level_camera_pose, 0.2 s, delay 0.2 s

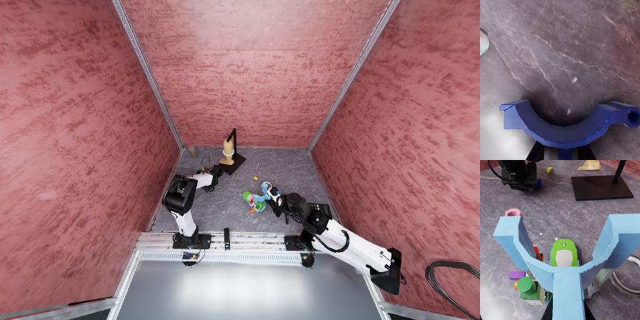R 160 696 303, -63 51 58, 66 -2 75, 14. L -222 854 475, -38 87 32, 66 1 75, 28. Camera 873, 1 77 64, 100 -1 0
R540674326437551558566498575014 L445713369462587532566501575028

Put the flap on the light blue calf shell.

R539674325436551557565497576000 L445714369463587532566501575025
